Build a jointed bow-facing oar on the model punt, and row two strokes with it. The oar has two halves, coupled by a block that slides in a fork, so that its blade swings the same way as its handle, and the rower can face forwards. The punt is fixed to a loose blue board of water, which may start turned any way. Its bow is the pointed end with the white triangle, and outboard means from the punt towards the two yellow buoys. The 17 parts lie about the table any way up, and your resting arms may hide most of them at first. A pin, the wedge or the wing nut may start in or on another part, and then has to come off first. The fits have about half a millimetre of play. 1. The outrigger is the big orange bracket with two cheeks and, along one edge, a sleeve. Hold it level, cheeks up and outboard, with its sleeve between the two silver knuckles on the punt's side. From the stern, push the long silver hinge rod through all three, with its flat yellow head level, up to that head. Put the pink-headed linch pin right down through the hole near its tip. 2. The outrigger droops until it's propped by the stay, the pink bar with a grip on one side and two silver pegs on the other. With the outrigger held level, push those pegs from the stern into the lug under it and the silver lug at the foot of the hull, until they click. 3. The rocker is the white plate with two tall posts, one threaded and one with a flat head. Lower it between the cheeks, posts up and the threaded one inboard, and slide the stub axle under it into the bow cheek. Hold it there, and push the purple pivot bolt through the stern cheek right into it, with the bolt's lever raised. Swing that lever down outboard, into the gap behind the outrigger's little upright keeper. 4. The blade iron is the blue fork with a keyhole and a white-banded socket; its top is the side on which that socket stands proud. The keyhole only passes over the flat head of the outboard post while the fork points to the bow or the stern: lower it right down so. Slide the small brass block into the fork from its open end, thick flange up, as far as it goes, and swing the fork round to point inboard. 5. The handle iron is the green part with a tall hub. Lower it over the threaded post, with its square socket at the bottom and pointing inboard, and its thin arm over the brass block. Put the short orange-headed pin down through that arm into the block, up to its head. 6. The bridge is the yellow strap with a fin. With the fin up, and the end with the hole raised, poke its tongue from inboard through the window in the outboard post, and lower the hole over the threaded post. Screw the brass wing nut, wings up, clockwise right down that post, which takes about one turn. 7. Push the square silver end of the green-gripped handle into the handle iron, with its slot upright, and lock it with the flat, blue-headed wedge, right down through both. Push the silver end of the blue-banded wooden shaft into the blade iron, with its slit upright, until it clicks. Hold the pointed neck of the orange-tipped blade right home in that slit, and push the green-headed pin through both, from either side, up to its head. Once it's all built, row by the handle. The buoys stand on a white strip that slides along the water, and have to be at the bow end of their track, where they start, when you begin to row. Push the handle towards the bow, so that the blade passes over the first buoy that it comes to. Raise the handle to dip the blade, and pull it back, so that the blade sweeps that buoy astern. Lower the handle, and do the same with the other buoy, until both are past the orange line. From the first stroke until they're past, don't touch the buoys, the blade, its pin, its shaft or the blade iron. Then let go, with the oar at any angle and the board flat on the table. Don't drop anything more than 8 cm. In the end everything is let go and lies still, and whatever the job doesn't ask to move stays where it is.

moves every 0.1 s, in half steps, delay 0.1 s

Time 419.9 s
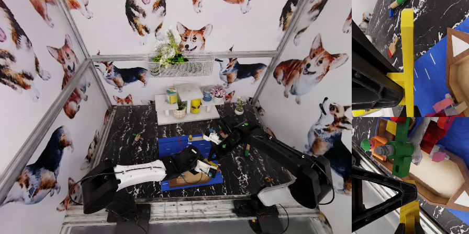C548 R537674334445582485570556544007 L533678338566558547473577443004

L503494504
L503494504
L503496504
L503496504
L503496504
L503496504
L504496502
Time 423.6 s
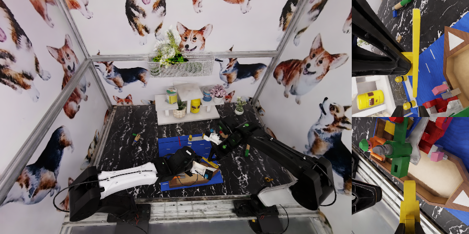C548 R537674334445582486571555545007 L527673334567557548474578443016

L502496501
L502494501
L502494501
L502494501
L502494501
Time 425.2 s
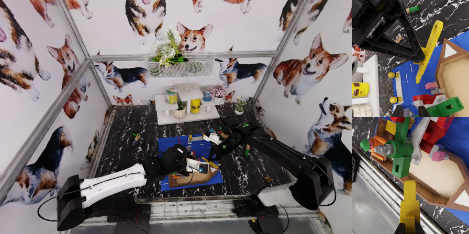C548 R537674334445582485570555545007 L522662330572555543498563423016

L471458508450482471500
L463468510448482470500
L459478510448484470500
L460482508448488470500
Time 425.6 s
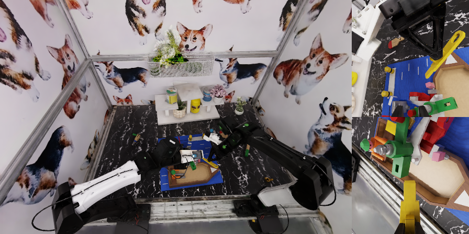C548 R537674334445582485570555545007 L515657334575553541517545412016

R509480505498506487493 L460488508449490469500
R520458508495512475493 L458496507449490469500
R505444516496518464493 L460502504448492470500
R491446513495524457493 L458508503446494469500
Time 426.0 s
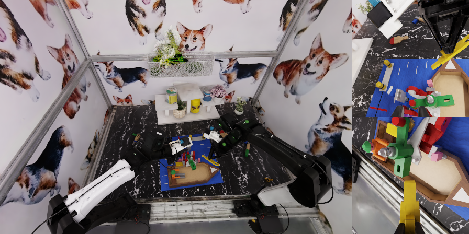C548 R536668337449585488575551543007 L507654339579548539532522408016

R469470507494528452493 L460510504446496469500
R462490507496534448493 L458510503447496468500
R458512512503538447493 L459510501448498466500
R457524518509542448493 L459508501448498466500
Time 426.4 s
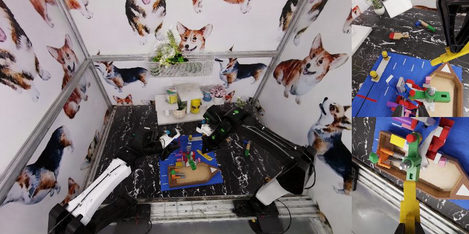C548 R526662337465593490586536537007 L498655344582544535541496409016

R460538524516544452493 L461510502449498464500
R461546531521544455493 L462514503449500464500
R472552537525542461493 L466528505447500463500
R479550543529540466493 L467532507450500462500
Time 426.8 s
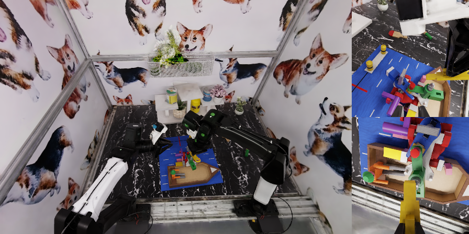C548 R516669338484599498595516525007 L490657347587538533545470416016

R495542545527534474493 L475540505451500461500
R500532547529528479493 L478540502453500460500
R505516539524520488493 L489542499457502462500
R505506530520514492493 L494536499464502465500
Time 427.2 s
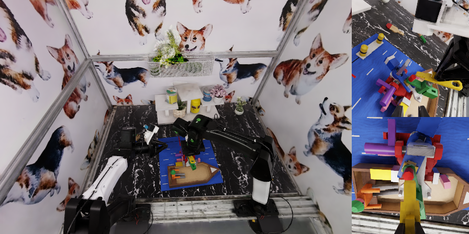C548 R515675342496600507599503515007 L485665349591530529542443429016

R505502521514510494493 L500526500471504469500
R505504516512508495493 L500510500481504476500
R505504512510506494493 L502506501485504481500
R505504512510504494493 L501506498486502484500
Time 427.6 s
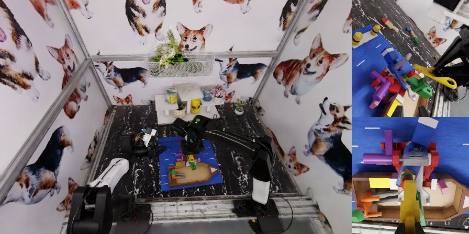C548 R515675344496599510599503512007 L485669349594523526535431436016

R506504510507504495493 L501516498483502484500
R505504507505502496493 L498518499482502486500
R505504503 L497516501485502485500
R503506499 L498516499485502485500
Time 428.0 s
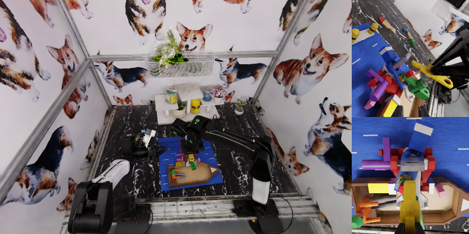C548 R515675345498599514599501511007 L485672349595520526532426441016

R501506498 L499516497487502486500
R501504498 L498508499489502490500
L498500499495502493500
L498498499496504495500
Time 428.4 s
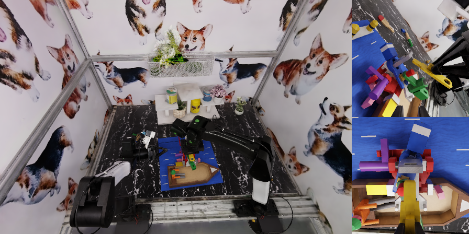C548 R515676345499599514599500510007 L485674349595517526529422444016

L499502497495504497500
L499504497493504496500
L498504499495502497500
hold
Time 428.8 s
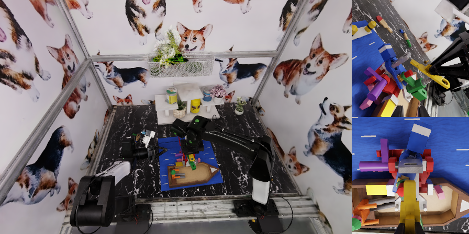C548 R515676345499599514599500510007 L485674349596516524527421445016

hold
hold
hold
hold
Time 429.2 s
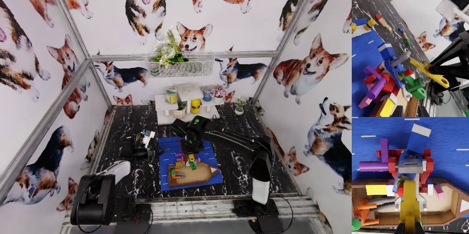C548 R515676345499599514599500511007 L485674348596516524527420446016

R502502501
R502502505
R503504508496500498493
R501504512
R500502509
R498496508
R499490506
R500490504
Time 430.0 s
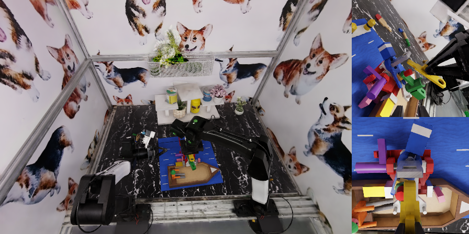C548 R515677345500599513599498511007 L485674348596516524527421445016

R500490504
R500492504
R498492504
R499496502
hold
